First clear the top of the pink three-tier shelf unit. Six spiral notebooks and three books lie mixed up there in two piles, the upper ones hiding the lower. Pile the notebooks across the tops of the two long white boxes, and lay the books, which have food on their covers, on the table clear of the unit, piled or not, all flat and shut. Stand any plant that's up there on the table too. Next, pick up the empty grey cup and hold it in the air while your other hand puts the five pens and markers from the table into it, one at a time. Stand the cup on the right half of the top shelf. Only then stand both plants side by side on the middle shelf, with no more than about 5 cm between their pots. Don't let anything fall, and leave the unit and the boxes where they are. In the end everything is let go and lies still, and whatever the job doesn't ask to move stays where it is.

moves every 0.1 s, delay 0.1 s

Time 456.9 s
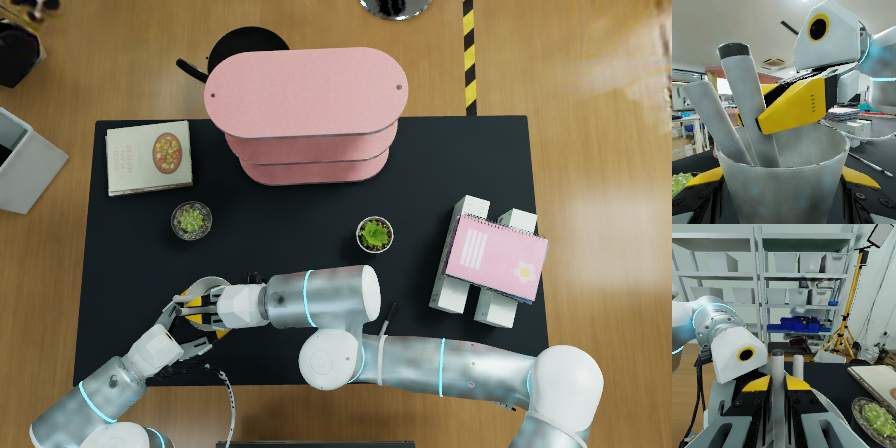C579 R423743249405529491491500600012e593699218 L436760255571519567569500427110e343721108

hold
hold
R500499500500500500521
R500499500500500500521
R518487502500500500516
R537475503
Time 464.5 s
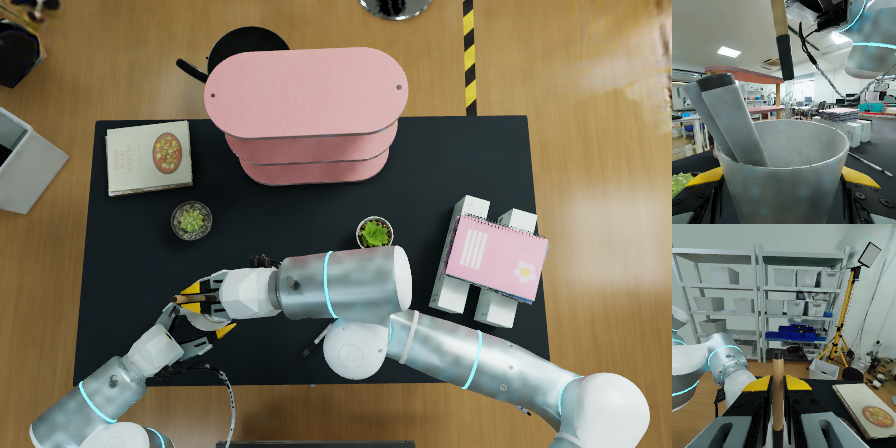C579 R431714255404527492491498600012e602696211 L436760255571519567569500427109e343721108

R495586492498500498490e491523504
R497563491498500497490e493515503
R498528494e496506502
R499506499
hold
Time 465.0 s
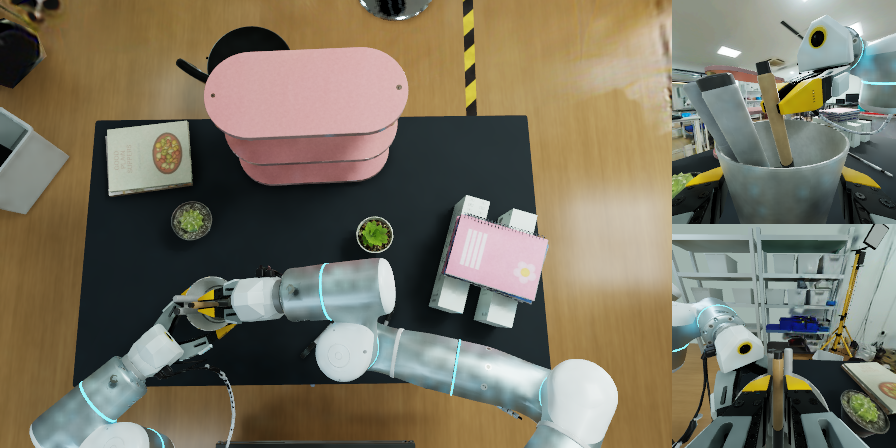C579 R430742252405529491491500600012e600704212 L436760255571519567569500427109e343721108

hold
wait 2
R500499501500500500521
R500499501500500500521
R518488502500500500516
R537476504
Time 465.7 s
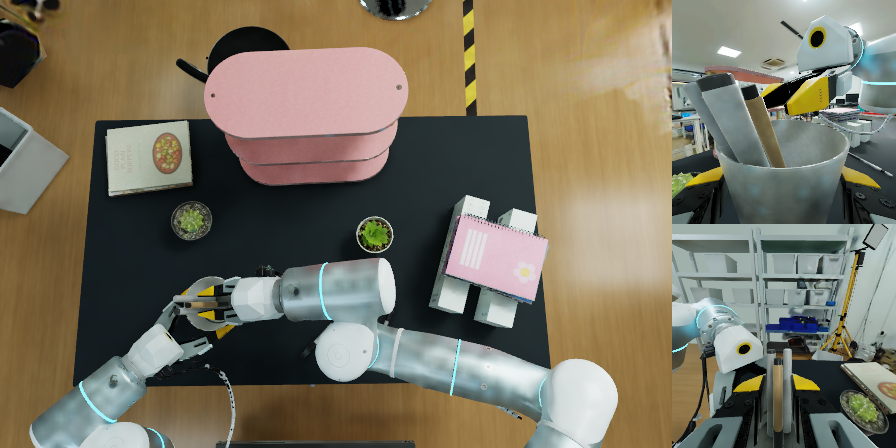C579 R431742252405530491491500600030e601703211 L436760255571519567569500427109e343721108

R549468509
R550467508
R530478505
R511490503
R500498497
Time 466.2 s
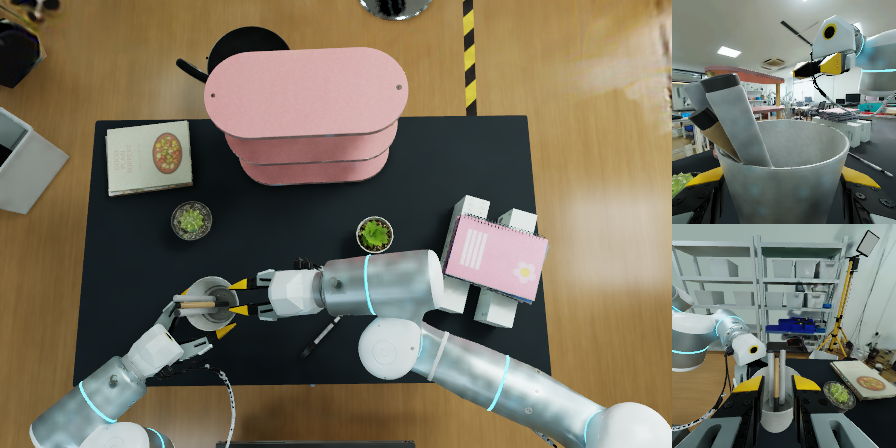C579 R449731255405530492492500600031e614697198 L436760255571519567569500427109e343721108

R500499497
hold
hold
hold
hold
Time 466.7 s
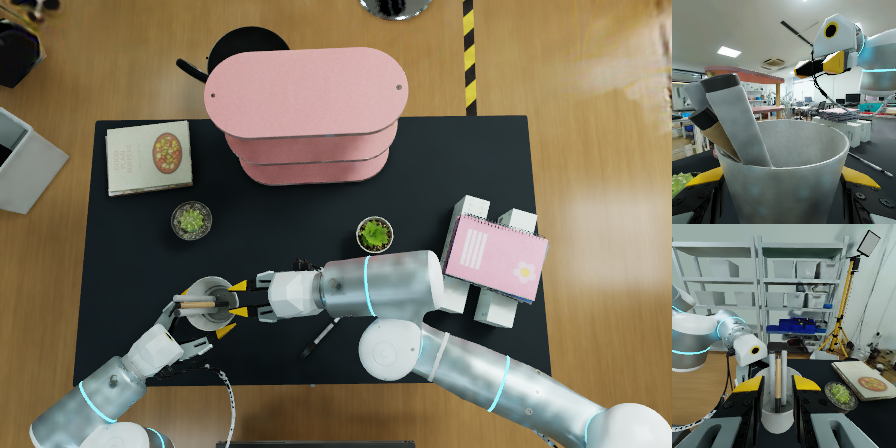C579 R449730254405529491491500600031e614696197 L436760255571519567569500427109e343721108

hold
R502504499502499498500e500497500
R507517494506497493500e502486499
R515535489512495487500e503472499
R526551483516492481500e504458497
R538564477519488475500e502447497
R551571474521484471500e498439496
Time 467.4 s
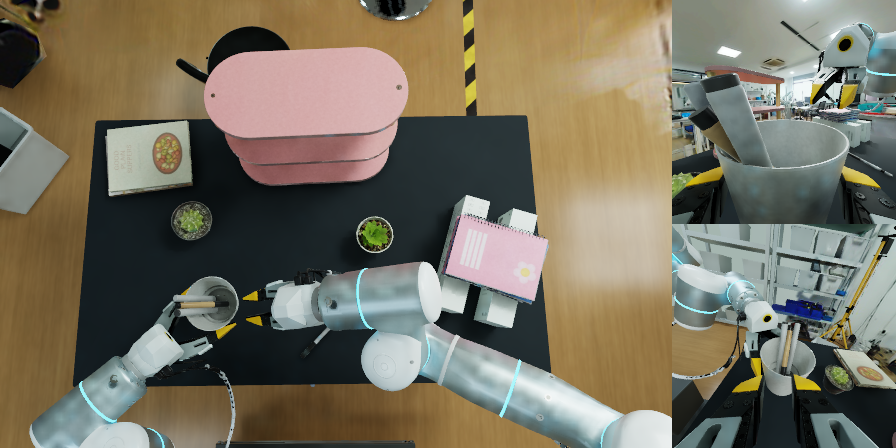C579 R456746249414551491480484597031e614683197 L436760255571519567569500427109e343721108

R562572473522481469500e492434496
R573569473521479468500e485431496
R582562473518477467500e479431496
R587552475515476468500e474435496
R586541479513475470500e471441496
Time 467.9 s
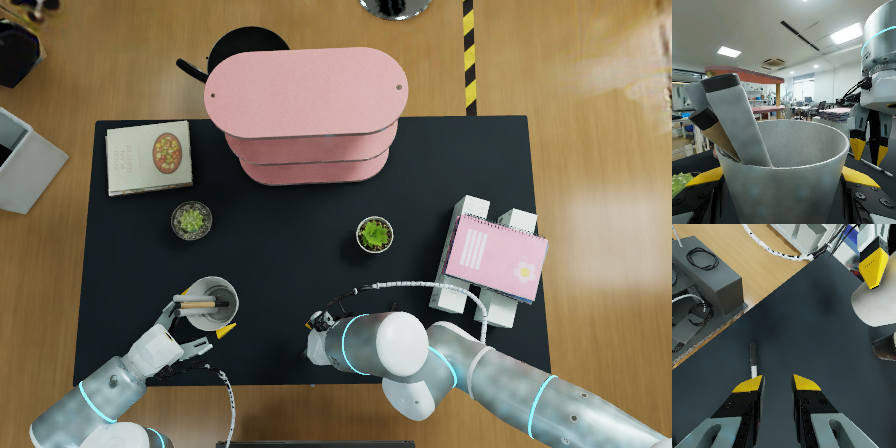C579 R491779237459591494434475571031e608651195 L436760255571519567569500427109e343721108

R581530482510477473500e470449497
R569520485506481478500e472459497
R553512489504486484500e478470497
R533506493502492490500e486483498
R514502496501497496500e494493499
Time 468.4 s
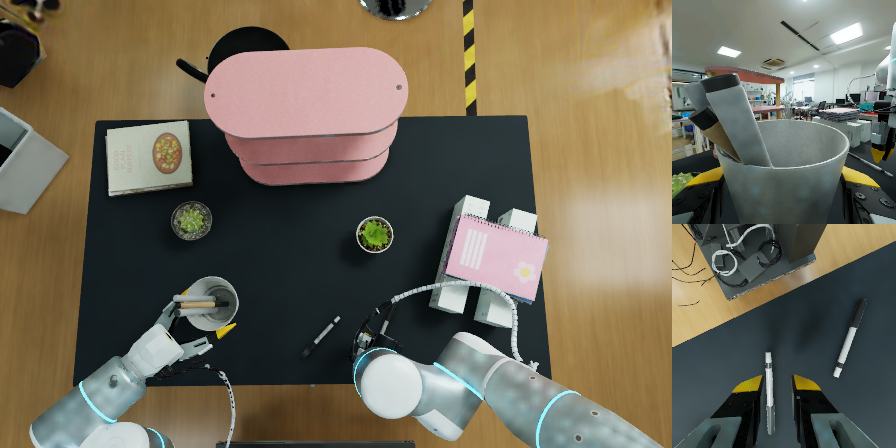C579 R525791229498600500409498542031e596630193 L436760255571519567569500427109e343721108

R503501499
hold
hold
hold
R501510501e499507509
R502529502e496521526
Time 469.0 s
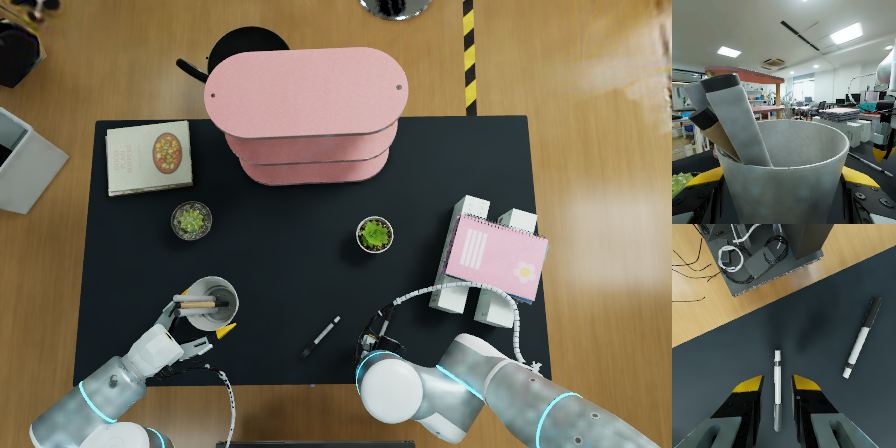C579 R527792229500600501409500541031e594629194 L436760255571519567569500427109e343721108

R502534502e494526531
R502521501e495515519
R501507501
hold
hold
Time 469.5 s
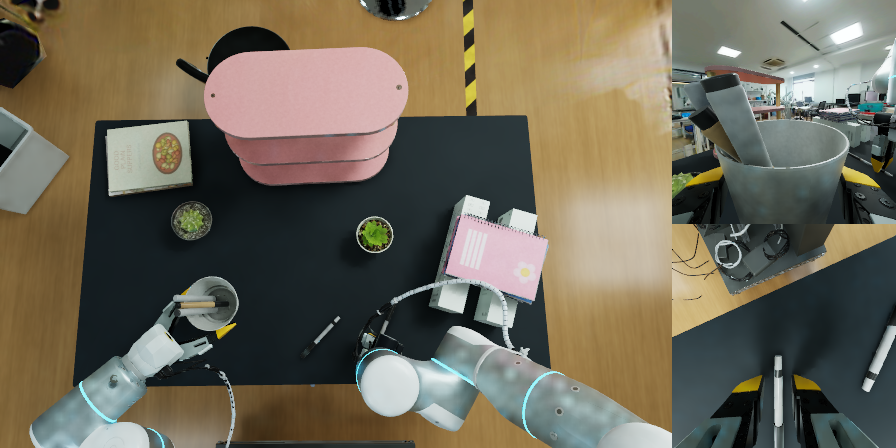C579 R527801229500600500409500541031e592635202 L436760255571519567569500427109e343721108

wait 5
R500500500500499500469
R500500500500499500469
R500499500500500500482
R500499500500500500491
R501476500498502503491
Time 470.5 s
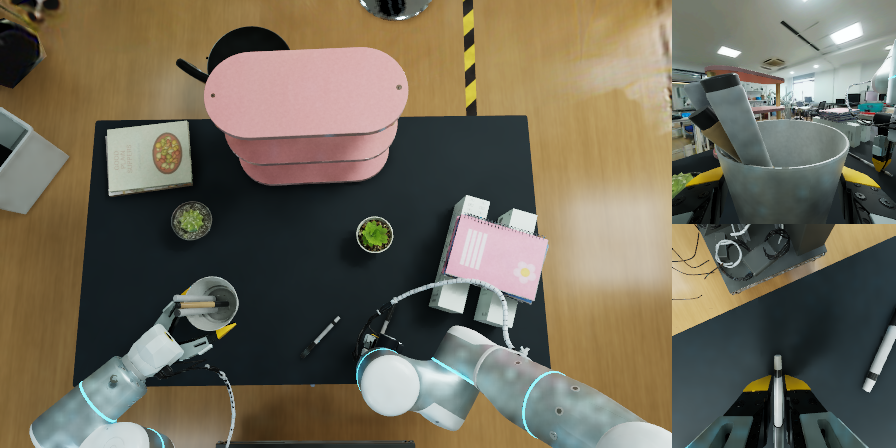C579 R527801230500600500409500540010e594635200 L436760255571519567569500427109e343721108

R503452500496504505491
R503440503494510509491
R498440504492512512491
R484447508492513514491
R471453512493512514491
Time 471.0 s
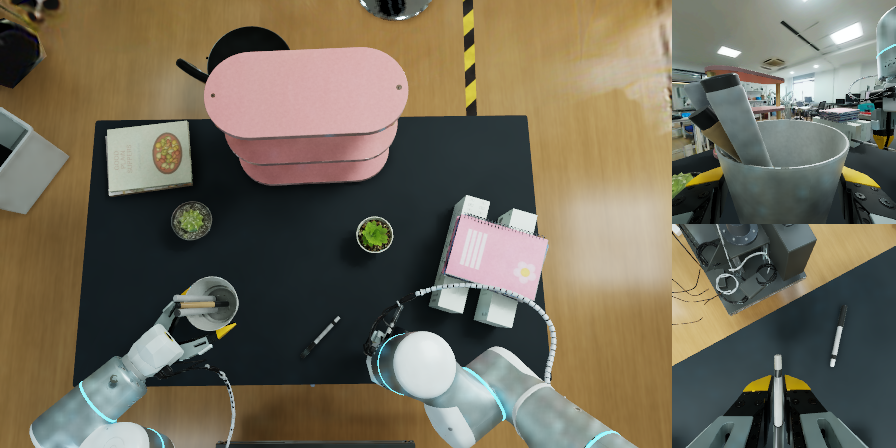C579 R527779230486598489415494552010e604627177 L436760255571519567569500427109e343721108

R458460514492511514491
R452464516492510513491
R450466517492510513491
R449466516492510513491
R450467515492510513491
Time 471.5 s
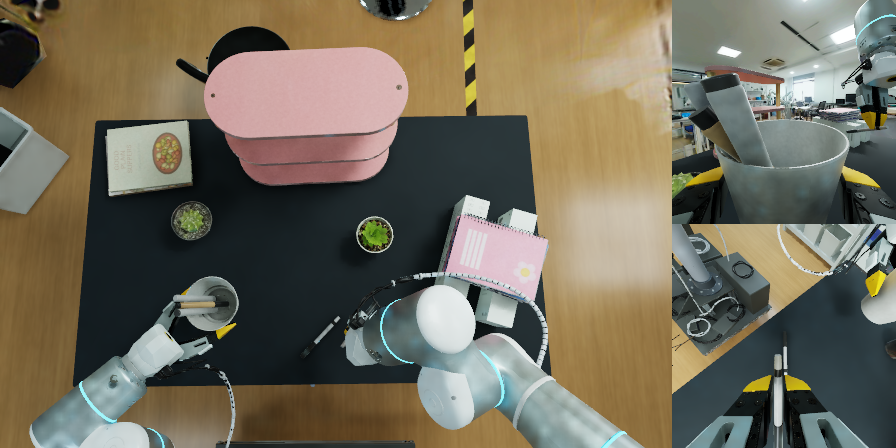C579 R506760236460589480430485570010e610632173 L436760255571519567569500427109e343721108

R449467515492509513491
R449467515491510513491
R449467515491510514491
R449467515492510514491
R450467514492510513491
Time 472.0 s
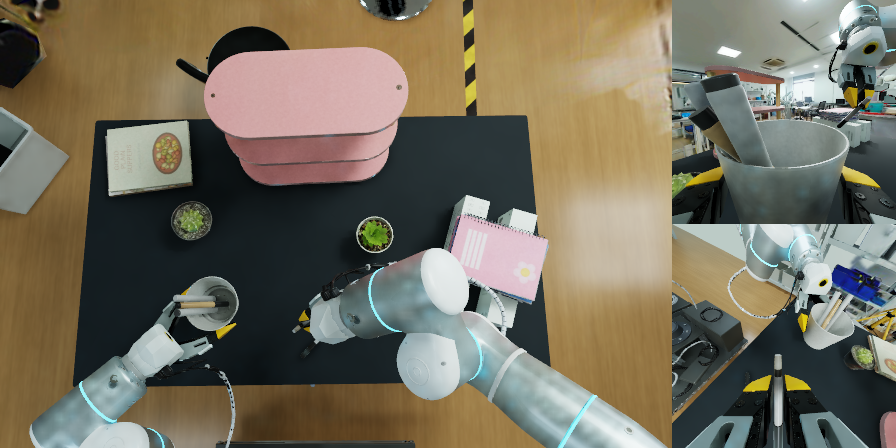C579 R481744244436573477450483585010e612643183 L436760255571519567569500427109e343721108

R449467513491509513491
R449467513491509514491
R449467513491510514491
R449467512491510513491
R448467511491509513491
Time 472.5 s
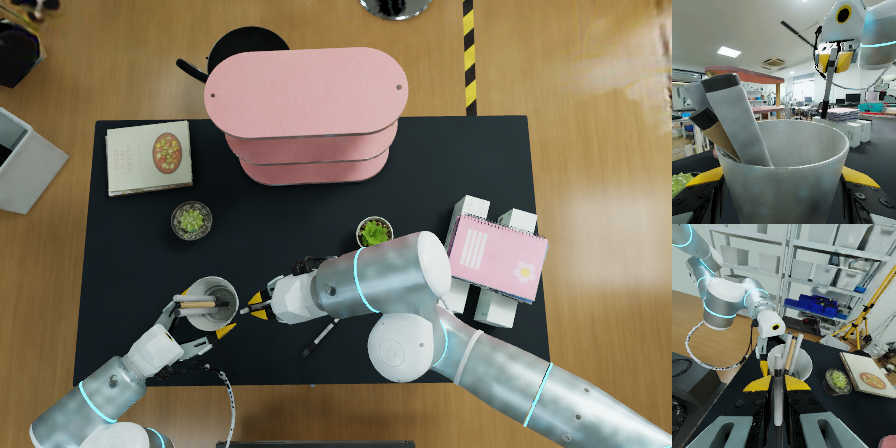C579 R457728251417552482472489595010e610657196 L436760255571519567569500427109e343721108

R448467511492509513491
R448467511491509513491
R448468509491509513491
R468482504495505508491
R487496496498500503491
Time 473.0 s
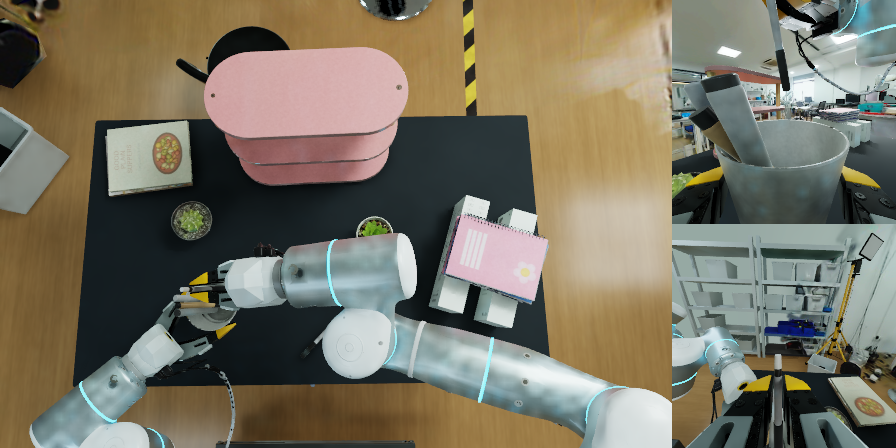C579 R433711259405531492491499600010e602671211 L436760255571519567569500427109e343721108

hold
hold
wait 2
R499508502e499503502
R497530504e495515506
R494556504499500501491e491527511
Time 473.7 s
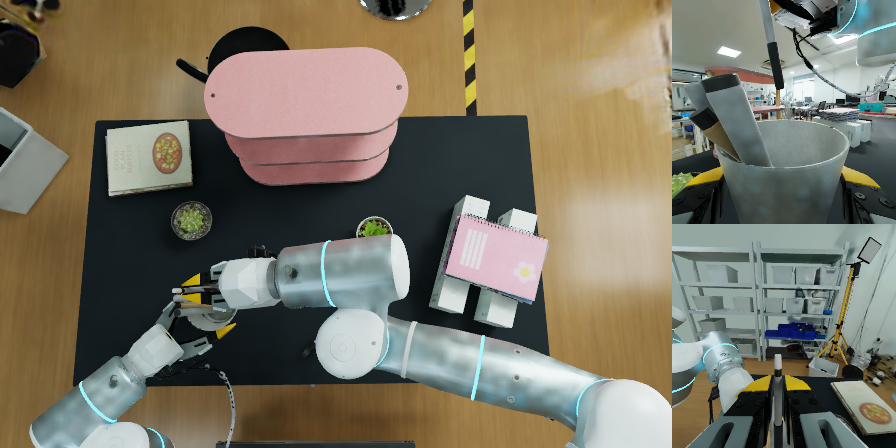C579 R431713259405529492491499600010e600675213 L436760255571519567569500427109e343721108

R492574499e487532514
R492573492498500498491e486529513
R493551490498499497491e489519509
R496522494e494508504
R499505500
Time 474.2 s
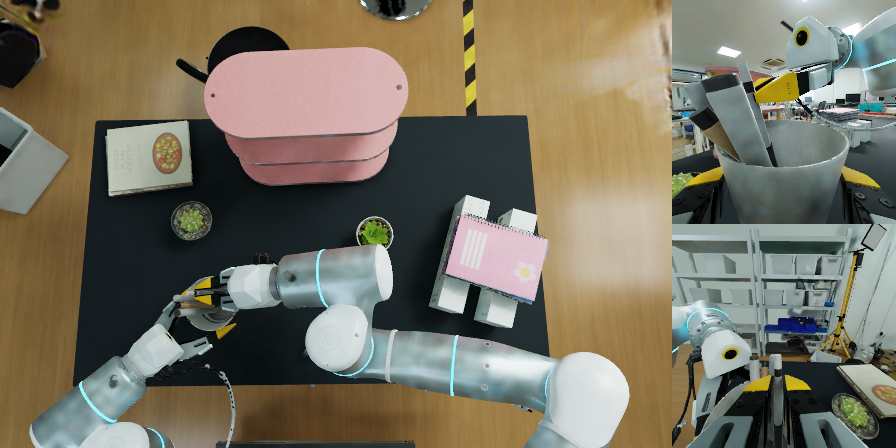C579 R428741258405529491491500600010e595686218 L436760255571519567569500427109e343721108

hold
hold
hold
R500500499500500500523
R500500499500500500523
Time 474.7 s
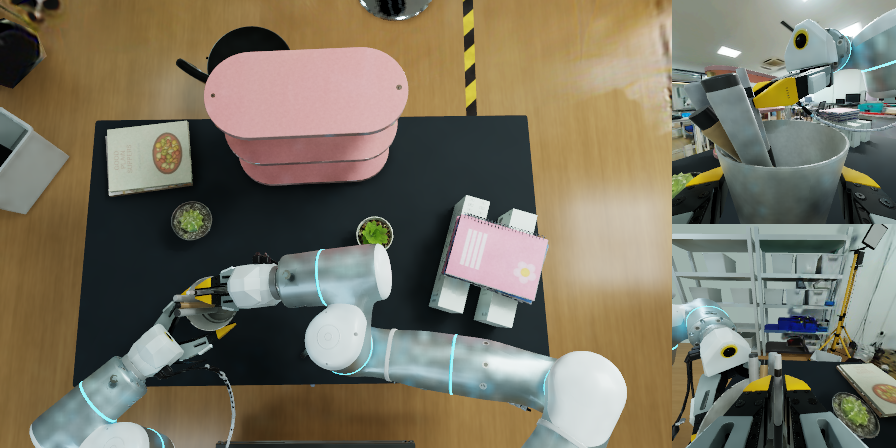C579 R428741258405530491491500600012e596686217 L436760255571519567569500427109e343721108

R519488501500500500517
R537476503
R550469510
R550468510
R531479507
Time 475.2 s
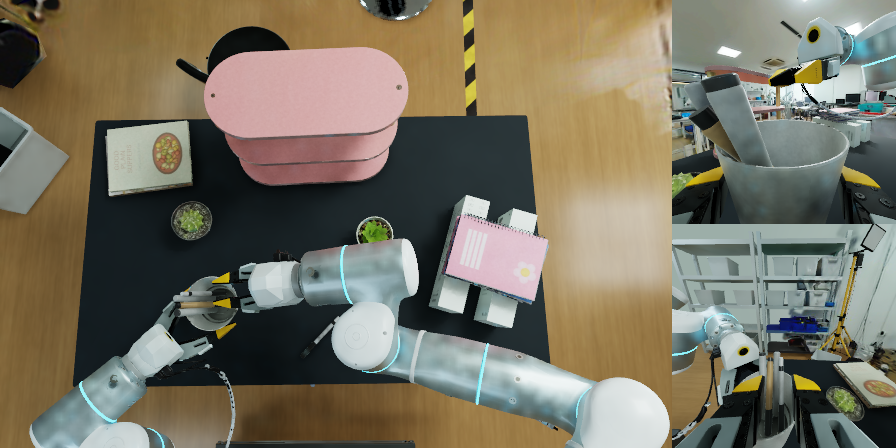C579 R442733259405530490490501599031e604680209 L436760255571519567569500427109e343721108

R512490505
R500497498
R500498498
R500499500
hold
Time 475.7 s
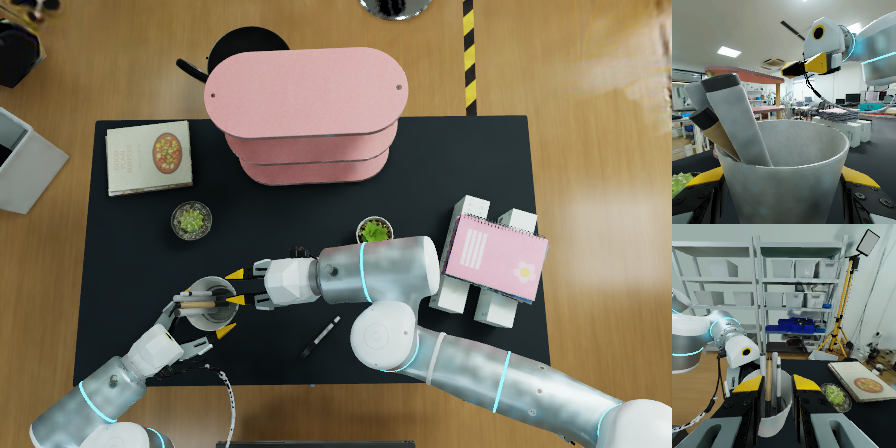C579 R447730260405530491491500600031e609677204 L436760255571519567569500427109e343721108

hold
R499500498e500501500
R497500493501498499500e499500501
R494501484502495497500e498498503
R491503476504492496500e496496505
R489506471505490494500e494495507
R489511464505488492500e492494508
R491516460506486490500e491492509
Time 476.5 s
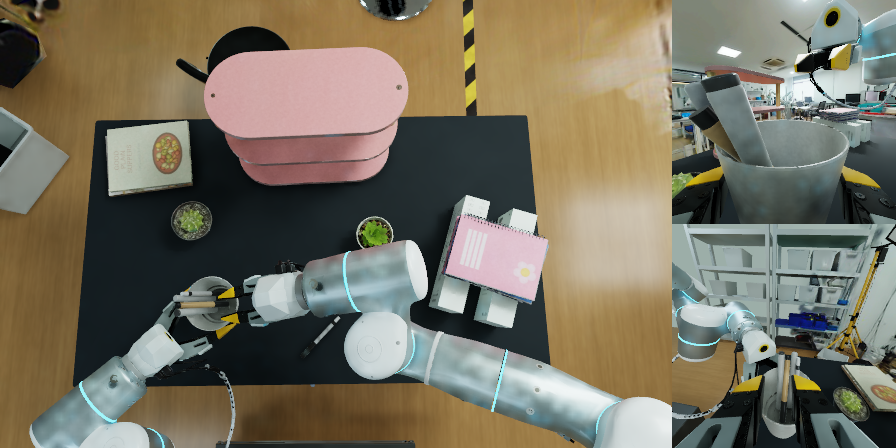C579 R444732249409538481478496598031e608676205 L436760255571519567569500427109e343721108

R495522459507486488500e490491510
R500528458508486486500e489491510
R506534457508485484500e488492510
R512540461509485483500e488492511
R518545467510487482500e487491511
